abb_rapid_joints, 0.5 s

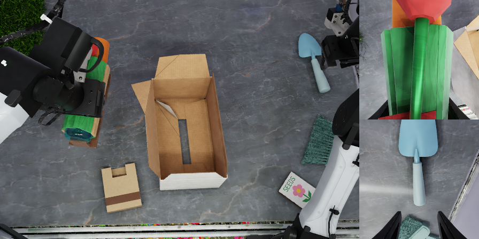R joints -17 139 136 -87 1 -24, 444 -445 91, 0 -1 -100, 11 -99 1, 54. L joints -29 87 87 -72 -1 -22, 287 145 203, 28 -14 -95, -14 -98 10, 63. Camera 0 -2 850, 36 -6 -93, -2 -100 5
T_ROB_R: MoveAbsJ [-17.5,138.6,136.0,-87.5,0.5,-24.0], vmax, fine, tool0;
T_ROB_R: g_MoveTo 53.6;
T_ROB_L: MoveAbsJ [-29.4,87.1,86.8,-71.5,-1.0,-22.1], vmax, fine, tool0;
T_ROB_L: g_MoveTo 63.0;

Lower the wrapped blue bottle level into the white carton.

T_ROB_R: MoveAbsJ [-17.4,138.8,136.0,-87.2,0.3,-23.9], vmax, fine, tool0;
T_ROB_R: g_MoveTo 53.9;
T_ROB_L: MoveAbsJ [-43.2,96.8,106.4,-81.3,-4.1,-41.8], vmax, fine, tool0;
T_ROB_L: g_MoveTo 21.9;
